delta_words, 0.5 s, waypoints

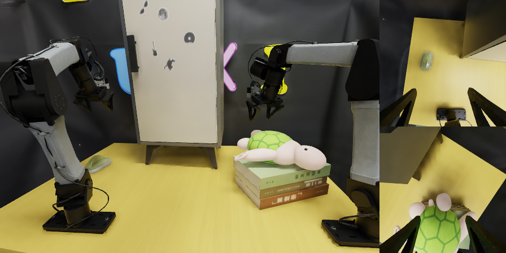R 280 163 709, -13 93 35, 95 1 33, 84. L -378 101 730, 3 87 49, 99 2 -10, 92. Camera 414, -1 26 97, 100 5 0

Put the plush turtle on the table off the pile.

R left 1 down 53 away 3 tipaway 1 ccw 8 close 9
